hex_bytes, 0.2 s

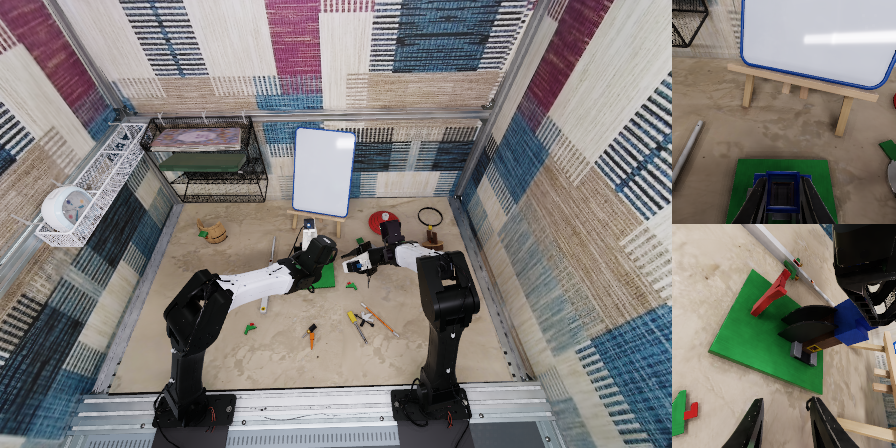R 26 837 507, -85 50 14, -24 -62 75, 30. L -85 786 547, -6 50 87, 100 0 7, 24. Camera 902, -1 78 62, 100 1 0

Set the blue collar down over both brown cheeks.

800800800800800800ABA7DA80481880E7E17E8FFF
